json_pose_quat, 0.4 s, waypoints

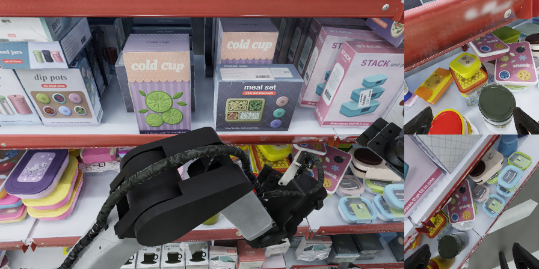R 268 -414 360, 57 -37 -74, -73 -64 -25, 93. L 305 -230 247, 88 -36 -32, -44 -87 -22, 92. Camera -86 3 757, 73 -3 -68, -3 -100 1
{"right": {"position": [0.268, -0.414, 0.360], "rotation": [0.037, 0.829, -0.426, 0.360], "gripper": 0.093}, "left": {"position": [0.305, -0.230, 0.247], "rotation": [0.045, 0.772, -0.250, 0.582], "gripper": 0.092}}

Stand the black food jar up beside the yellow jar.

{"right": {"position": [0.268, -0.415, 0.360]}, "left": {"position": [0.270, -0.140, 0.268], "rotation": [0.046, 0.806, -0.355, 0.470], "gripper": 0.093}}
